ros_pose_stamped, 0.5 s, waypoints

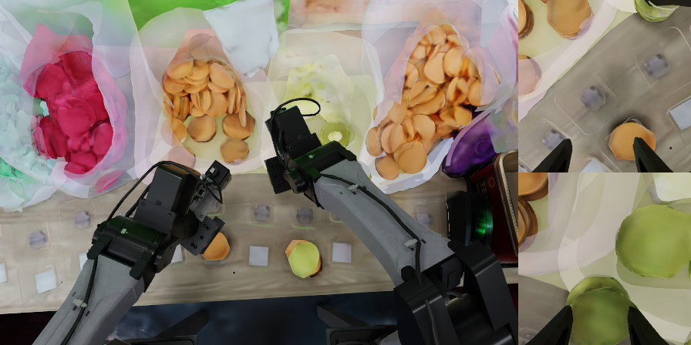R 354 -73 35, 29 8 -95, 27 -96 0, 52. L 260 99 84, 29 -22 -93, -64 -77 -2, 59. Camera 149 -6 761, 27 -1 -96, -5 -100 -1
right_pose: {position: {x: 0.3543, y: -0.0730, z: 0.0347}, orientation: {x: -0.979, y: -0.133, z: -0.151, w: 0.021}}
right_gripper: {position: 0.0516}
left_pose: {position: {x: 0.2604, y: 0.0988, z: 0.0841}, orientation: {x: 0.924, y: -0.335, z: 0.175, w: 0.054}}
left_gripper: {position: 0.0594}

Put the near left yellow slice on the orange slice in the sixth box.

right_pose: {position: {x: 0.3117, y: -0.0410, z: 0.0802}, orientation: {x: -0.965, y: -0.208, z: -0.158, w: 0.038}}
right_gripper: {position: 0.0464}
left_pose: {position: {x: 0.3249, y: 0.1204, z: 0.0804}, orientation: {x: 0.923, y: -0.340, z: 0.167, w: 0.061}}
left_gripper: {position: 0.0637}
